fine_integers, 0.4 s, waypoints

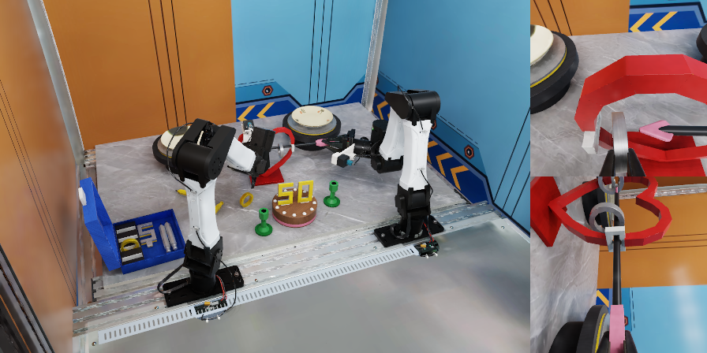R 350 -192 119, 61 79 -3, 7 -2 100, 10. L 363 70 121, 89 -11 -44, -12 -99 0, 10. Camera -760 404 920, 75 -26 -60, -33 -94 0
34951,-19232,11924,7064,18715,18653,974,36340,6986,12082,26100,-1574,16299,1020

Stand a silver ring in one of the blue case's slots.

34952,-19233,11924,7064,18715,18653,0,30521,10213,13193,27665,-3832,16582,0
